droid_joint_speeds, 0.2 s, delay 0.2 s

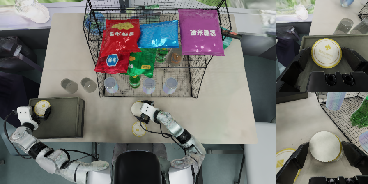R joints -24 -36 30 -20 23 42 27, 265 -10 17, 38 73 -58, 89 -45 1, 81. L joints -26 73 18 66 -23 14 -62, 272 472 99, 81 -2 -58, -2 -100 1, 81. Camera 136 -3 843, 26 0 -96, -3 -100 -1

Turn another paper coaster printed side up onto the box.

[0.00, 0.00, 0.00, 0.00, 0.00, 0.00, 0.00, 0.20, 0.00, 0.00, 0.00, -0.01, 0.00, 0.00, 0.00, 0.00]
